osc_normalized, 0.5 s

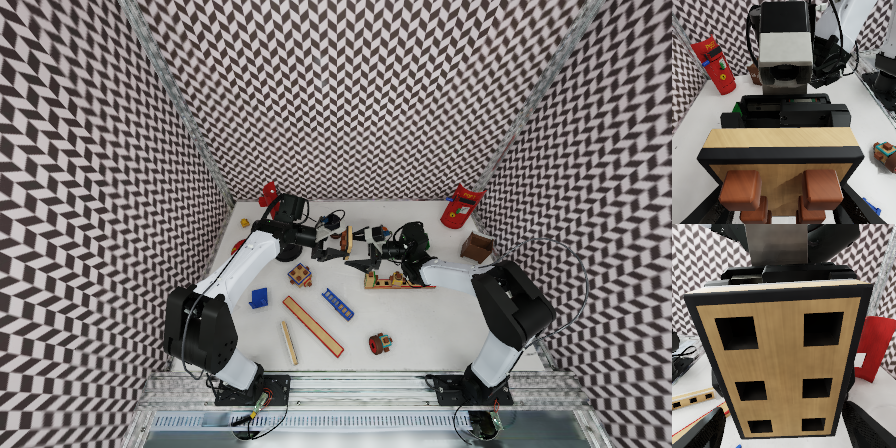R 331 33 212, 2 100 0, 99 -2 12, 84. L 329 46 247, 1 -93 -36, -99 3 -12, 64. Camera -44 66 797, 63 1 -78, 0 -100 -1

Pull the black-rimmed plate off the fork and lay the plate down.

[0.004, -0.081, 0.000, 0.000, -0.001, 0.001, -0.85, -0.005, 0.011, 0.005, 0.066, 0.110, 0.107, 0.50]
